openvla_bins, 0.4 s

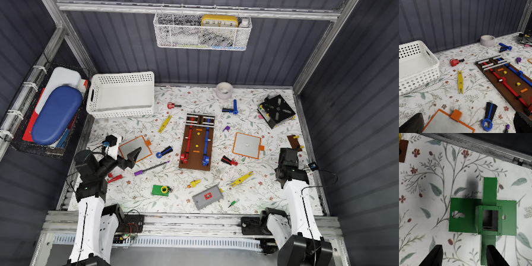R 386 195 918, 47 24 85, 33 84 -42, 45. L -281 46 862, 50 -60 62, 85 46 -24, 92. Camera 981, 2 -48 -88

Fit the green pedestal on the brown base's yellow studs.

133 136 131 126 127 131 122 128 128 128 128 128 128 255
